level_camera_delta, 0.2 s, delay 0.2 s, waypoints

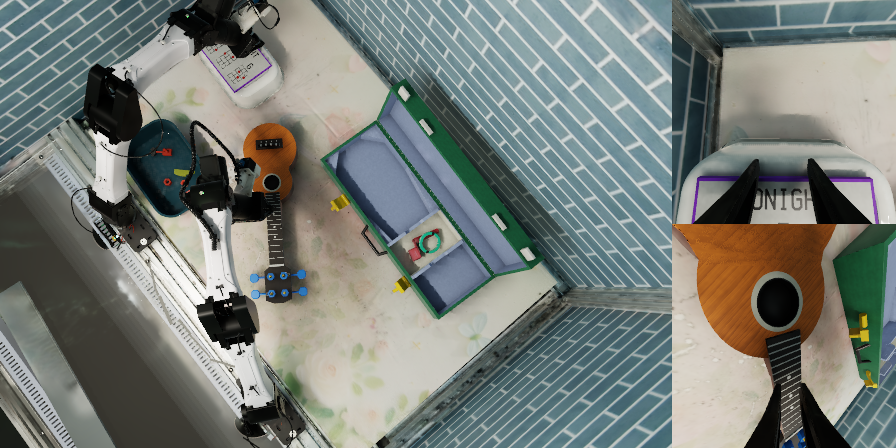R -169 1185 185, 47 88 6, 88 -47 -1, 19. L -208 1186 634, 44 83 34, 61 0 -79, 49. Camera 1269, 0 99 13, 100 0 0

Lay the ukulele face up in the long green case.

R495502503500498501499 L500500500499501500501
